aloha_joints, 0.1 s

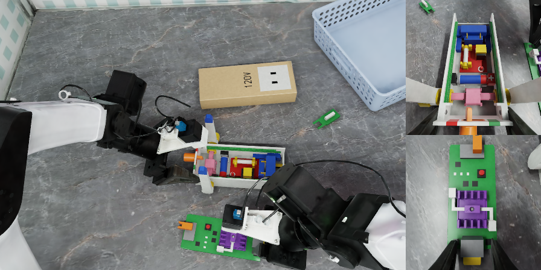R joints 53 88 35 -9 -15 -27, 156 -26 25, 6 51 -86, 99 -12 1, 41. L joints -15 110 55 -23 49 74, 301 99 37, -4 -77 -64, -100 5 0, 72. Camera -1 5 713, 47 11 -88, 6 -99 -9
[-0.256, 1.918, 0.967, -0.401, 0.859, 1.300, 0.78, 0.932, 1.537, 0.612, -0.159, -0.264, -0.464, 0.44]

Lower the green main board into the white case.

[-0.259, 1.886, 0.901, -0.292, 0.832, 1.200, 0.67, 0.931, 1.553, 0.604, -0.149, -0.256, -0.463, 0.46]
